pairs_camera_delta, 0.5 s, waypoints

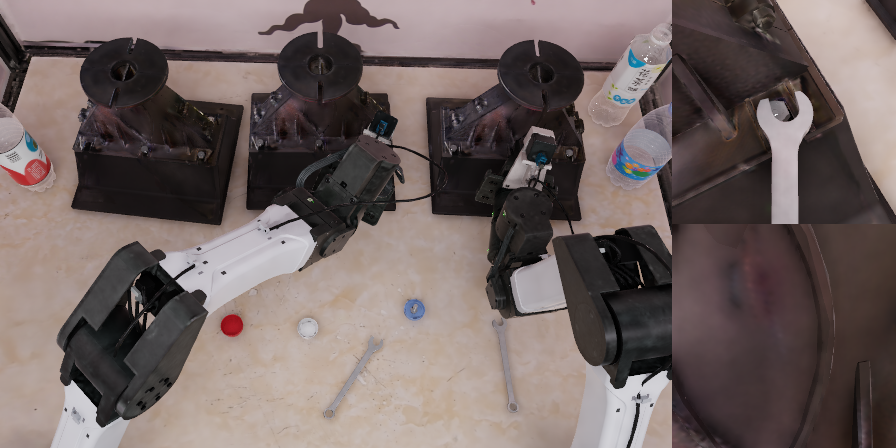R 278 -110 917, 23 -83 50, 97 24 -4, 10. L 41 -76 906, 22 -37 90, 90 44 -3, 8. Camera 873, 2 -43 -90

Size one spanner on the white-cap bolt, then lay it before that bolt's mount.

R: position x=-4 y=+4 z=+9 rotation rx=-0.7 ry=-1.0 rz=+0.6 grip=-10 | L: position x=-7 y=+4 z=+1 rotation rx=-4.1 ry=+2.8 rz=-10.9 grip=-8
